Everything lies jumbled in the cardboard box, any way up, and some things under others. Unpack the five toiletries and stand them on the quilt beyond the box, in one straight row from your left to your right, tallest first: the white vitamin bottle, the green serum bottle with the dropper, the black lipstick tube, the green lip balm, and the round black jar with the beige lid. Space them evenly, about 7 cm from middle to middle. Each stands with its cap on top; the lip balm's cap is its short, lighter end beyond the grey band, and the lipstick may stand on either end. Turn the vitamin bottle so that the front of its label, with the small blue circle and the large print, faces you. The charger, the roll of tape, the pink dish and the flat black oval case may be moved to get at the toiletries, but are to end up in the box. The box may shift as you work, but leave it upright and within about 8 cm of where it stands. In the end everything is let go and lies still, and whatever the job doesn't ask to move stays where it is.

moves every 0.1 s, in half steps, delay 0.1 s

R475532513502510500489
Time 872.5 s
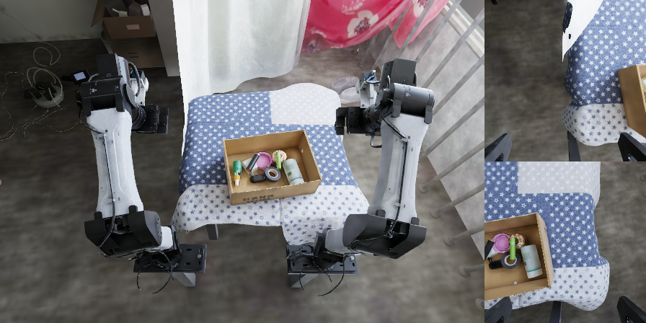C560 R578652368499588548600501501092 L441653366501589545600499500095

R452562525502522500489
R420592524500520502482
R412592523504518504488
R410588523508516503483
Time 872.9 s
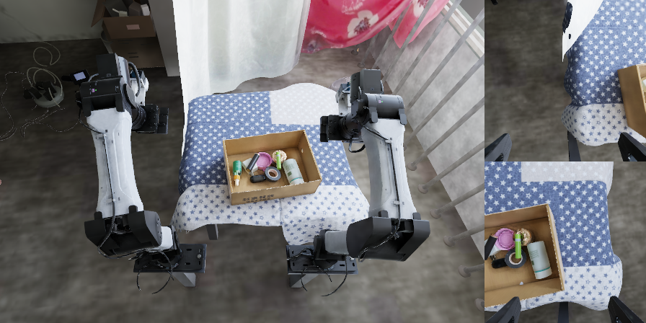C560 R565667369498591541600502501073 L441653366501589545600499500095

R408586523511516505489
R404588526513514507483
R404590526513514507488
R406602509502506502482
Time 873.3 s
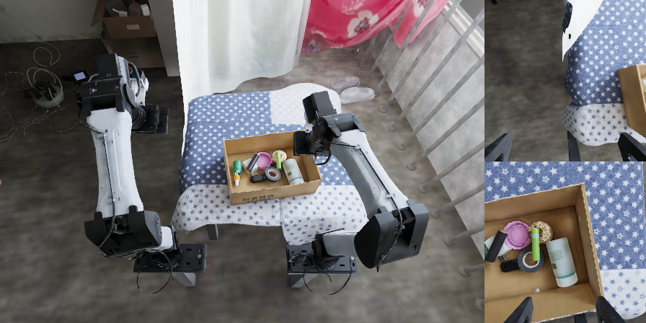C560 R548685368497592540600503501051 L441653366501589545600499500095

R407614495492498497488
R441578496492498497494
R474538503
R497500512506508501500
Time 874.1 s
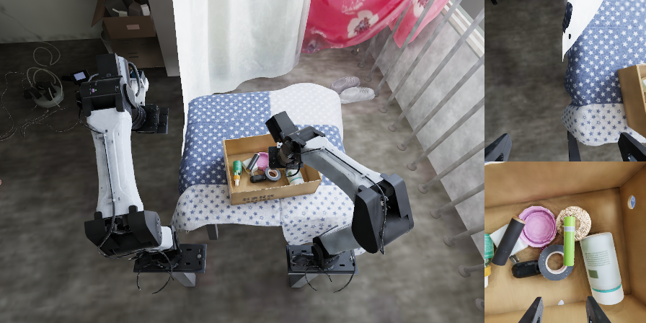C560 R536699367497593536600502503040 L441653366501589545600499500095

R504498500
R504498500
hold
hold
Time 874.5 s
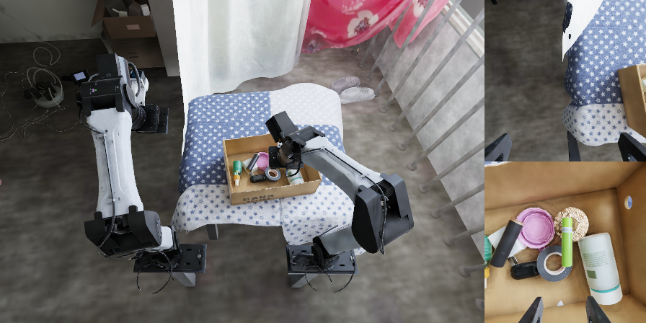C560 R536699368498593536600501503040 L441653366501589545600499500095

hold
R491526533509498505500
R480556566517498508500
R482580566513498507500
R483588554506496501500
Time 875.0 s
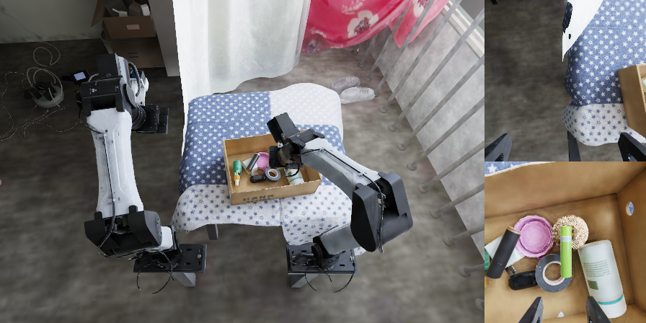C560 R536706372497592539600503500040 L441653366501589545600499500095

R487570533502494500500
R492552523500494500500
R497534510496496498500
R500526498492496499500
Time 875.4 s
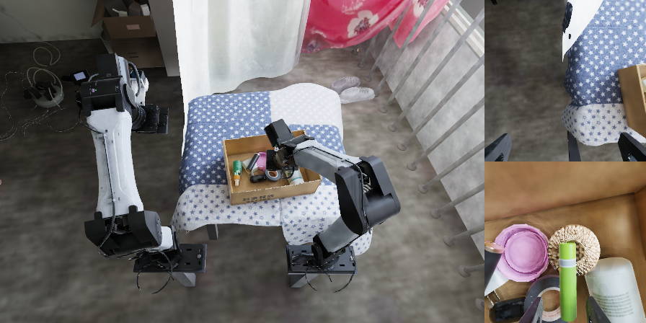C560 R536715375498592539600502500040 L441653366501589545600499500095

R497520494492496499500
R497516494494496499500
R497516494494494499500
R497516494494494499500
R497516494494494499500
R497516494494496499500
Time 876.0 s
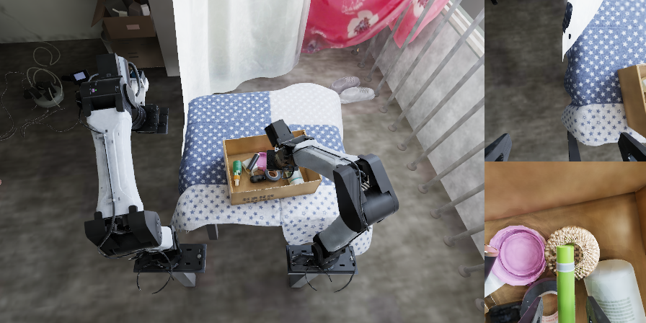C560 R536715375498592538600502500040 L441653366501589545600499500095

R497514494494496499461 L553514511488502483495
R496510496496496500461 L606530520475506466495
R496504498498498500483 L648534537474522460492
R498504498498498500487 L661530544478532458495
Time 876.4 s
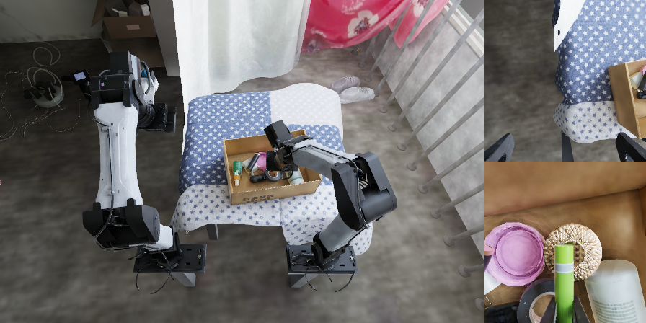C560 R537717375499593537600501502014 L456658371515593534599487491087

R498504498498500500487 L663520544487542455492
R498502498498500500487 L665510544495550450495
R506478483492500497490 L667506542496556442492
R513454469485500493490 L669502537493560434495
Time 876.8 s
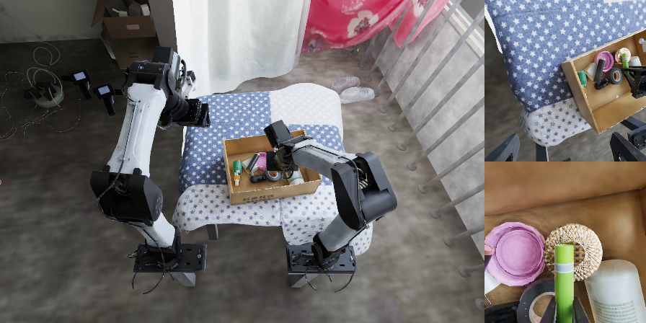C560 R537717375499593536600500502014 L477663377538590522591468473079

R502422476492490501490 L658496530489558427493
R485390493507480509490 L649492521482556421500
R455368515531460527490 L632486513474546418494
R435360529548444537490 L619480508468538417500
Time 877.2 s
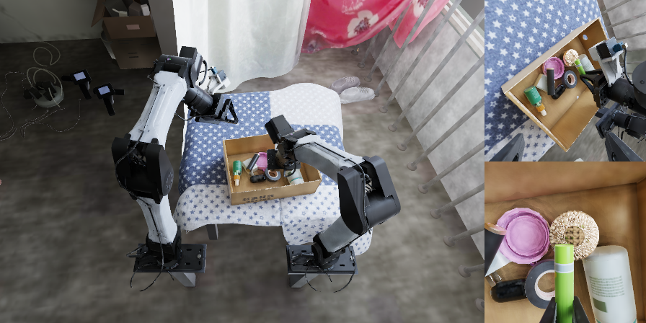C560 R534704373490593536599505513014 L501668384571570497563435458070

R424362526558436540490 L600496510461528430495
R418366522564432542490 L584510516458520442500
R433386509560442534490 L557502506470514459500
R448398501553452529490 L533488493481508472500
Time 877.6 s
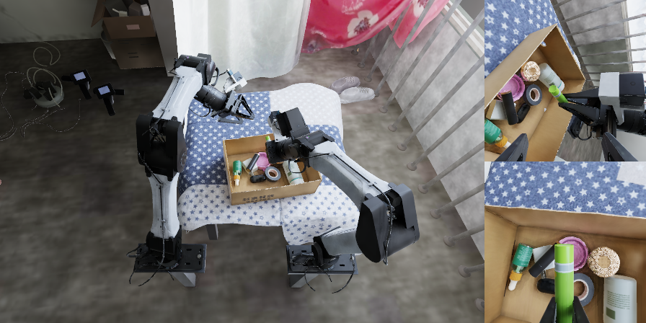C560 R525689374462578550589515543014 L512673389584551480543416466066

R466422503540470520490 L516470482490504481500
R477442506528482515490 L513464485494502484500
R485458508519490510490 L509468485497502488500
R491466507515496509490 L509470487497502490500
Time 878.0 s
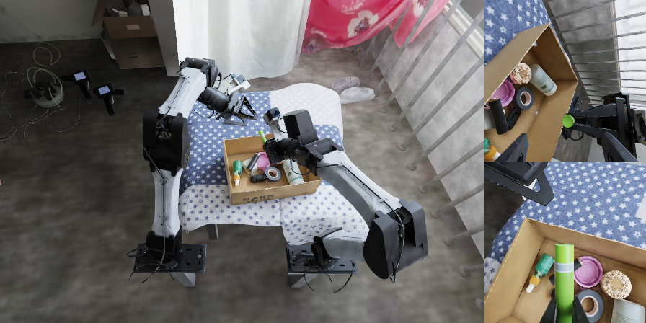C560 R522684374453571553583516553014 L513672388586547478539414468066

R495468507513498507490 L507474489497502492500
R495470507513498507490 L505480491499502494500
R497472506513498505490 L503488494
R498478504509500505490 L500496496
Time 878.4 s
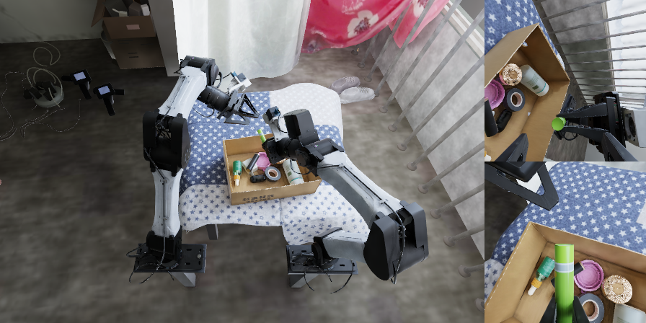C560 R521681375451567555582515555014 L514669387587543477536412468066

R498488502
hold
hold
hold
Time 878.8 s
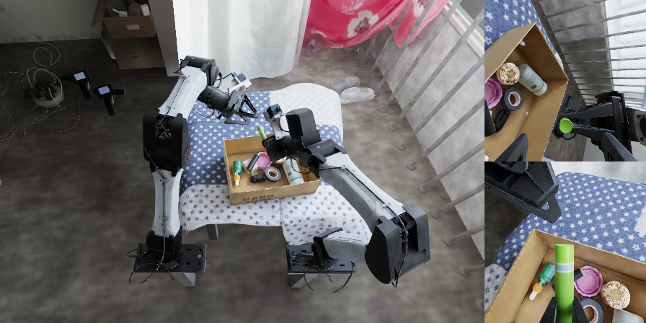C560 R521680375450566557582515555014 L514669387587543477535412468066

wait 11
L514512503508500503500
L530522503515498505500
L539528490513498505500
L543530484506498503500
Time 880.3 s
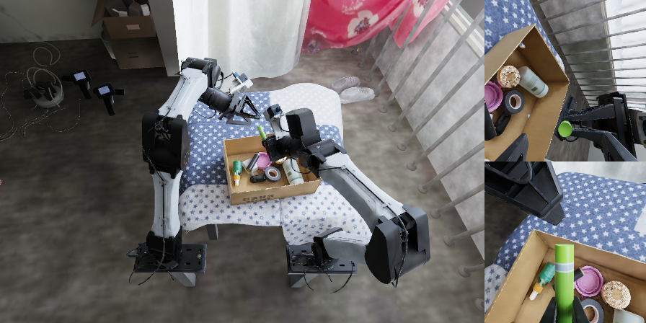C560 R521680375450566557582515555014 L517670385587545478535414464066

L530530483500500504500
L520530482494500505500
L509526491494498505500
L504520496494498505500
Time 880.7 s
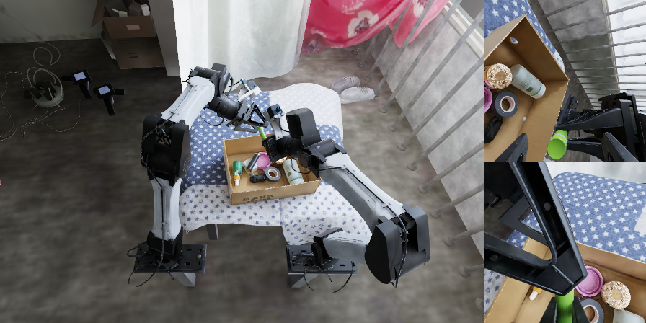C560 R521680375450566557582515555014 L521673381586545477535414464066

L500512500
L500510502
L500510502
L500510502
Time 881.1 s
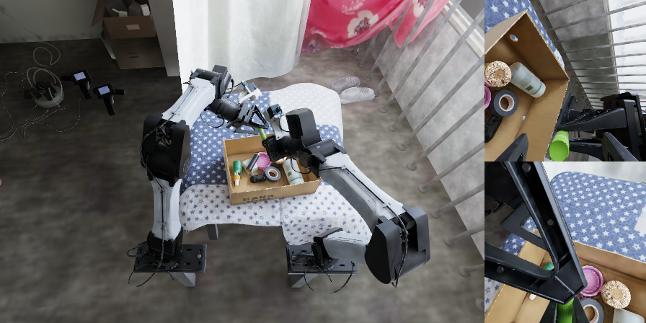C560 R521680375450566556582515555014 L521673381586545477536414465066

L500510502
L500508500
L500508498
L500506498
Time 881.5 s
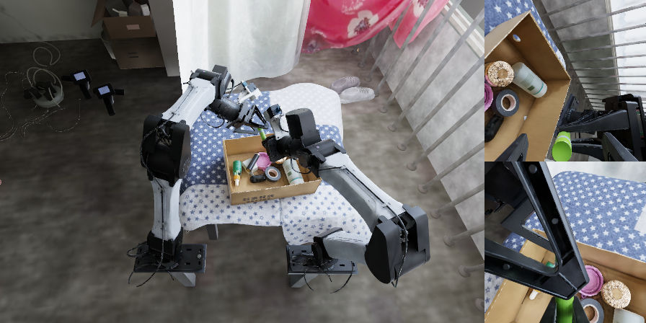C560 R521680375450566556582515555014 L521674381586546477537414466066

hold
hold
hold
L502500500500500500460
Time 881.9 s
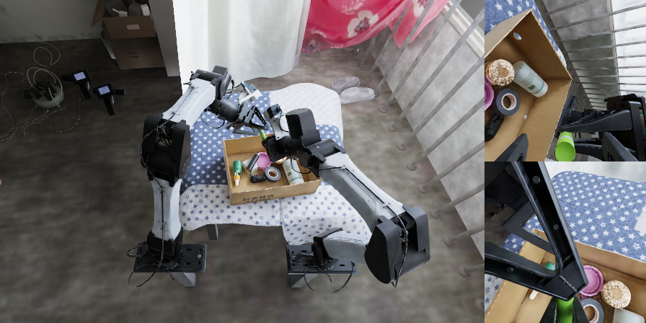C560 R521680375450566556582515555014 L521675381586546477537414466057

L502498500500500500460
L502498500500500500460
L500500500500500500474
L498500500500500500484
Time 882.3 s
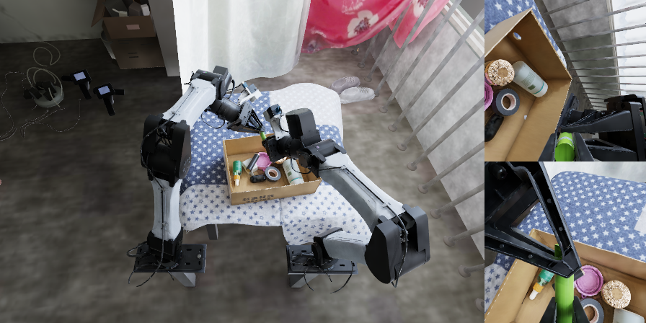C560 R521680375450566556582515555014 L521675381585547477538414466014

L500498500500500498487
L500498500500500498488
L500498500500500498488
R502500500500500498524
R502500500500500498524
R502500500500500498520
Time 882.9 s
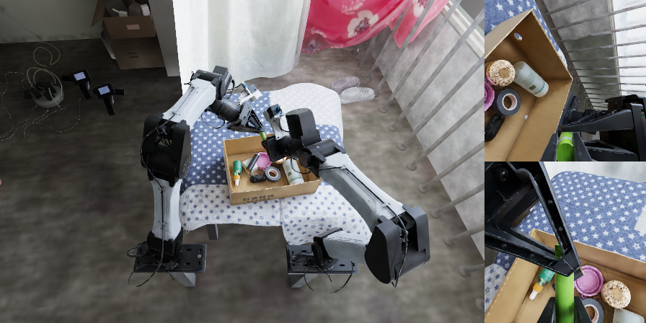C560 R521681375451566556583515554036 L521675381585547477538414465014

hold
R524502478491504491500 L495500527510504503490
R550506453482508480500 L489504551521506506490
R570512455481520466508 L506506604548506513490
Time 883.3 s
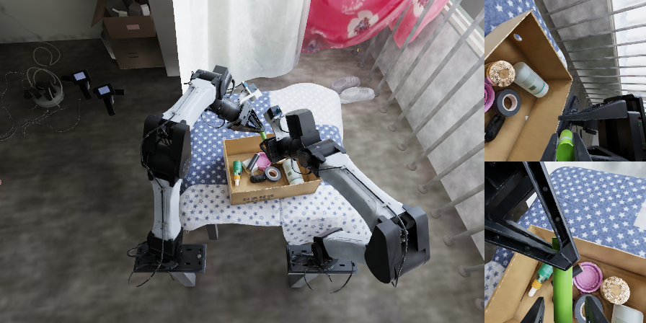C560 R525683371456573552585514551039 L522672385585548479536417458014

R584508472483532455508 L520524641562502520490
R583520490487540447511 L534542659575500527490
R582534496486546441507 L547550664583500528490
R574548495484544439511 L556568655584500534490
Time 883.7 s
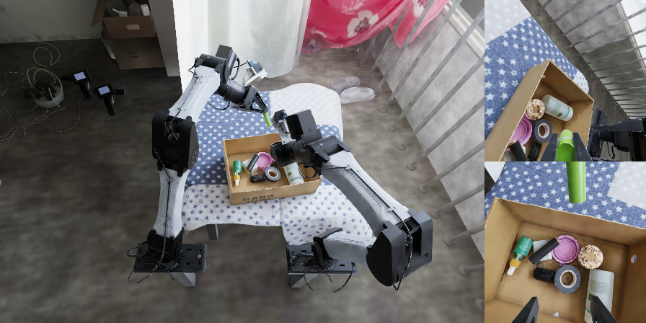C560 R535687369484585551593495537053 L526674406581559498542440432014

R572548497486542437508 L565580648586502536490
R558552498484530443513 L564600638585496542490
R544556500483518449509 L560610635585492546490
R530536501489510467505 L554614615577488543490
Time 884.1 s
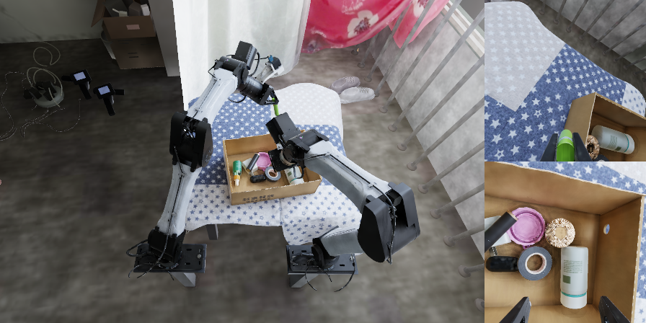C560 R542699369514590541592473528067 L538686421570569520548476415014

R520512500496506480500 L550616602568488539490
R510488503505504491500 L534630559539492528490
R506486501506502495500 L523636526516498521490
R504486502 L510602515505498512490
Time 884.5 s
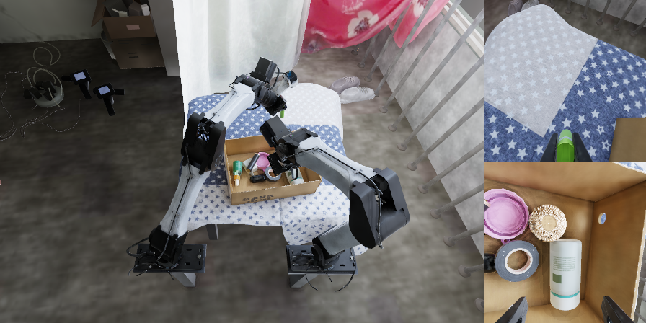C560 R544700369519590539591469527067 L544702424561573530549495413014

R504486502 L504562520507498507490
R502488500 L501532526511496505490
R502490500 L501520526510496503490
R500492500 L500522522508496503490
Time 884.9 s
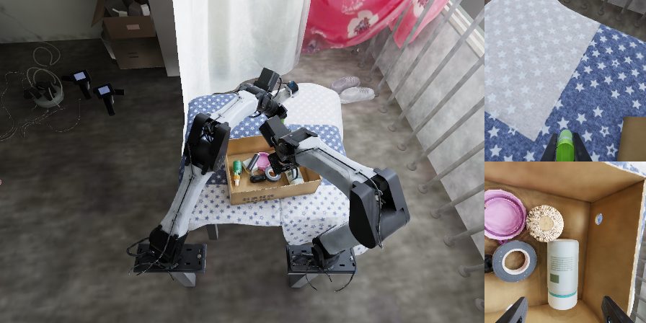C560 R544699369521589540591467526067 L545707424560574529548495413014

R500494500 L498524520506496503490
R500496500 L498524516504498504490
L497524510
L498516504
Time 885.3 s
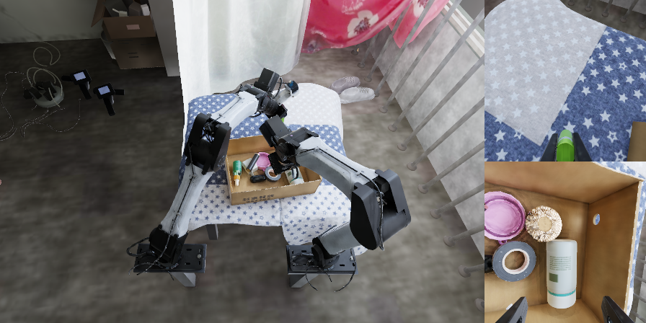C560 R544699369521589541591467526067 L545709426559574532549498413014

L500504502
L500492504
L502490502
L500492502
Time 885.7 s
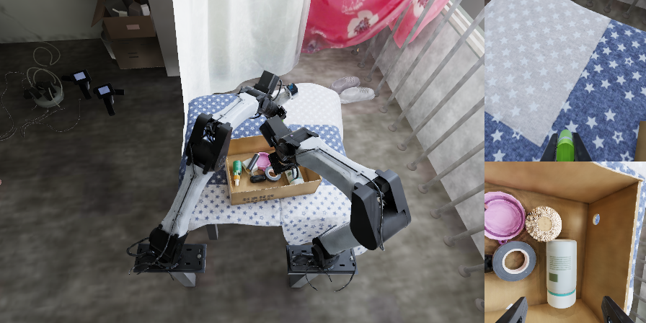C560 R544699369521589541591467526067 L545710427558575532549498413014

L502492502
L500492502
L500492502
L502492500
L500494500
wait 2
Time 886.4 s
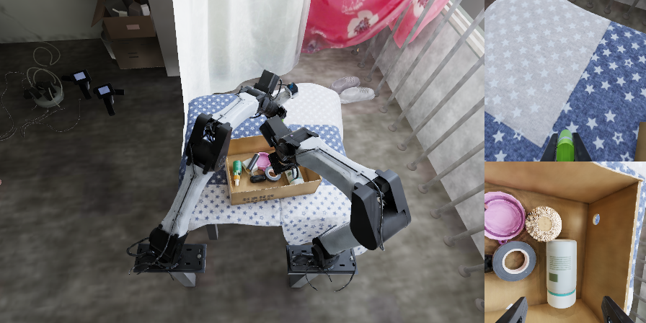C560 R544699369521589541591467526067 L545710427558575532549499413014

hold
R499530528508498503500 L500498500
R497558555517494506500
R508588556513496505500
R519604546506496501500 L500504498
R518596534500496500500 L500506498
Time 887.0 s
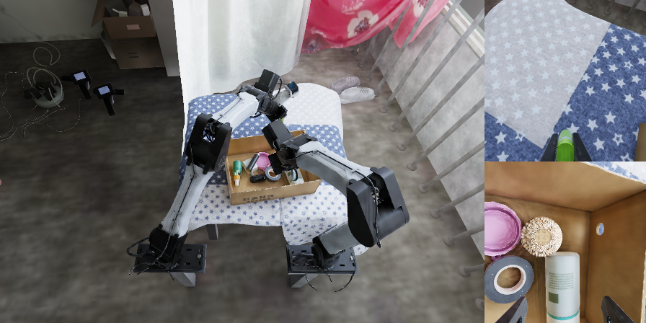C560 R546708374520587545591467524067 L545709427559574533549499413014

R517584526 L500504498
R512566521498496500500 L500510504506500497490
R513558513494498501500 L501514512512500495490
R510544501492498499500 L497526506508500497490
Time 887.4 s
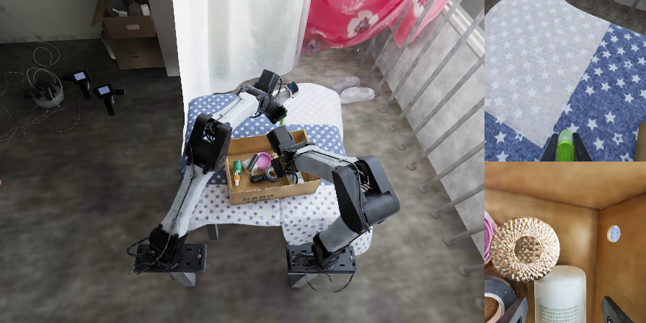C560 R549718377521587545591466524067 L545711427559574533549499413014

R511536489490500499500 L494522501504500500490
R508528483490498499500 L496506500
R509526485490498499500 L496504498504500500490
R509526485490498499500 L498502500
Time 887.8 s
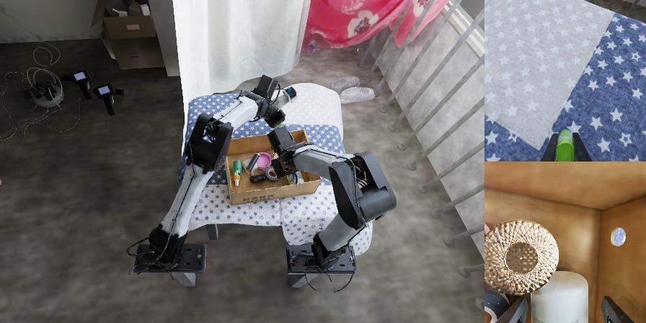C560 R549719377521587544591466524067 L544715427559574533549499413014

R509526485490498499500 L496500500
R509526485490498499500 L496502498
R507526485492498499500 L496502498
R507522487492498499460 L496502498502500500540
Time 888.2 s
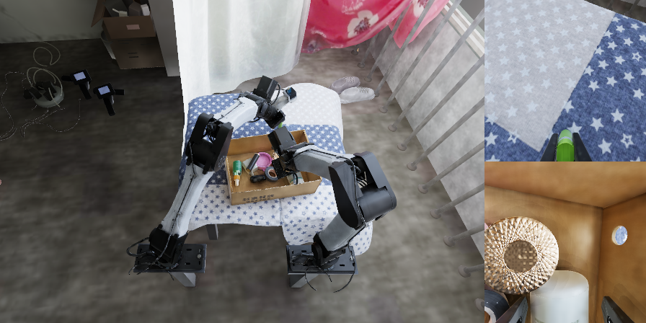C560 R550720376521588542591467525067 L544715427559574533549500413014

R503514494496498498460 L496502496500500500540
R500504500498500500460 L496502496500500500532
R500504500500500500460 L498496498
R508476483492502497460 L500490502
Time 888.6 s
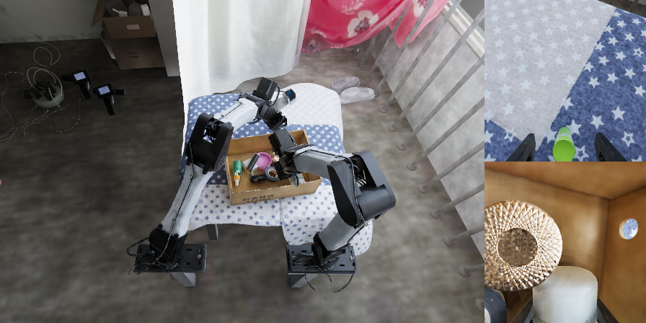C560 R550722375521589541591467526049 L544717426558575532549499413055

R515446464481504494460 L500486504
R499412470485522512490 L487454489500502500500
R481380486495540531490 L471426473498506502500
R453368515508572561490 L457386454504522502505
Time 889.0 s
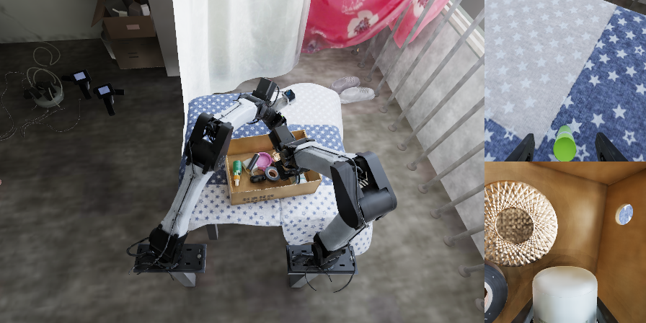C560 R549711374518592534595475519048 L541713425558575532548499412056

R440372528510594583490 L452358444514538501505
R443386534505604594490 L451346433530562499511
R449390537500604597490 L452352422542578500509
R460394542492602597490 L455366412550586501514
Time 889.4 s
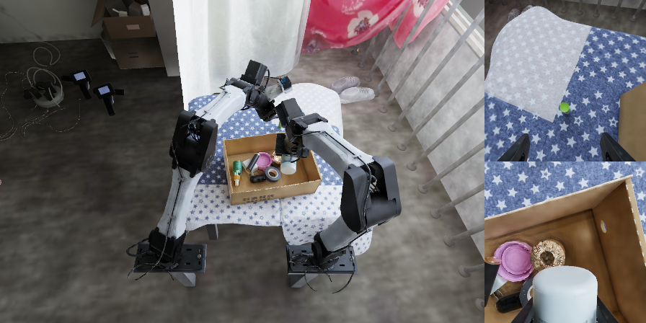C560 R542694382494593536594517472048 L533686419567568530525517405070

R465398548488600598490 L457372408555588503509
R467404556482596598490 L460374401556588500514
R468404561478592601490 L460372398556588496509
R461400574476586603490 L458358418556576494514
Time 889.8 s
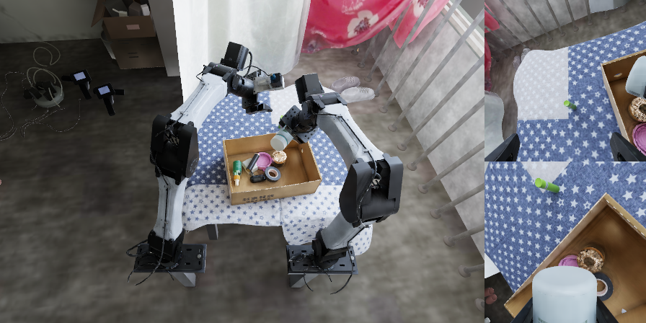C560 R540681394470587539554549432048 L525665409577560521488546412087

R454394585476582603490 L456344438555562490509
R451400593483568592490 L471392453535542492505
R452406601490556579490 L488450457514528497500
R463428572497538555490 L502506464494518501500
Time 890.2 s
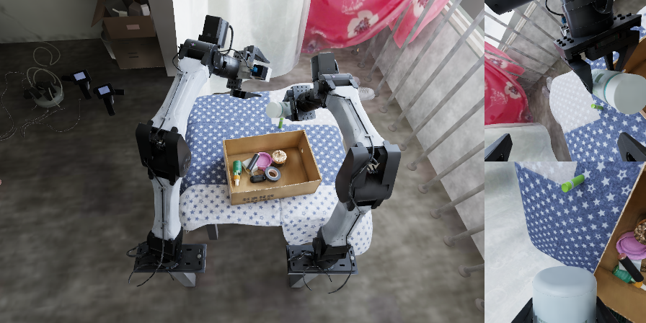C560 R536672407454577544510554416048 L519645406583551521476567430094

R474444543501522534490 L505520473488512501500
R483456516504510520490 L508516481488508499500
R487458509505504512490 L511514485488506499500
R489460509507502509490 L507514489488504499500
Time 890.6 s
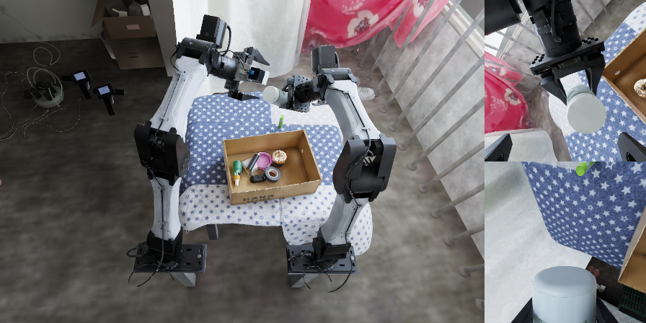C560 R533669411449572546495552414048 L519646403584552516472565430094

R491462509509502507490 L506512495492502501500
R492470505507500505490 L504510500
R494480503506500503490 L504508502
R496482502 L502504502
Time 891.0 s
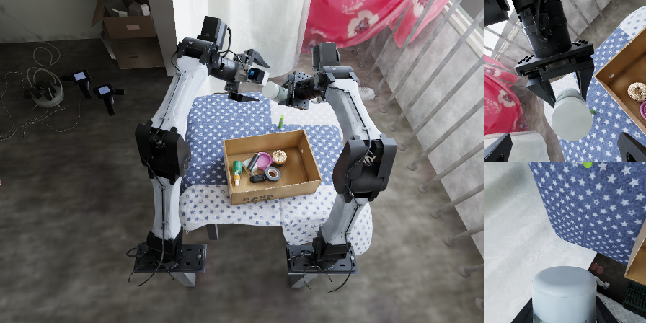C560 R533667412448570548493553415048 L519648403584553514472563428094

R498488500
R500490498
R500492498
R500492498
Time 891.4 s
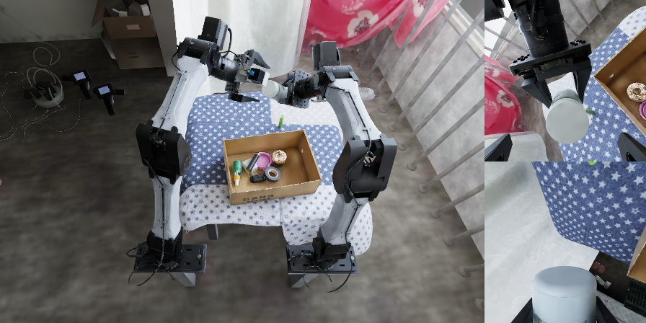C560 R532666413447569549493554416048 L519648403584553513472563428094

R500492498
R502494496
R502494496
R500496498
hold
R500506500
